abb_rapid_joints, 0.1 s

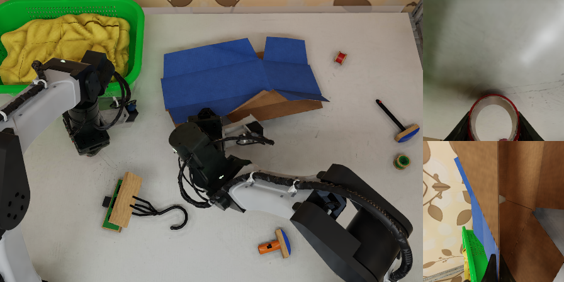R joints 50 113 60 20 43 108, 402 -10 87, 91 3 -41, -40 -10 -91, 3. L joints -13 119 87 -66 -11 46, 354 258 32, -9 22 -97, -87 -50 -4, 49. Camera 14 -27 834, 40 1 -92, 0 -100 -1
T_ROB_R: MoveAbsJ [49.6,113.3,60.4,19.8,42.6,108.5], vmax, fine, tool0;
T_ROB_R: g_MoveTo 2.8;
T_ROB_L: MoveAbsJ [-12.8,118.7,87.0,-65.9,-11.1,46.2], vmax, fine, tool0;
T_ROB_L: g_MoveTo 48.7;

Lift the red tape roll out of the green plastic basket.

T_ROB_R: MoveAbsJ [50.0,112.7,60.6,22.4,45.7,109.4], vmax, fine, tool0;
T_ROB_R: g_MoveTo 0.0;
T_ROB_L: MoveAbsJ [-12.9,118.9,86.5,-67.6,-11.1,46.2], vmax, fine, tool0;
T_ROB_L: g_MoveTo 6.0;
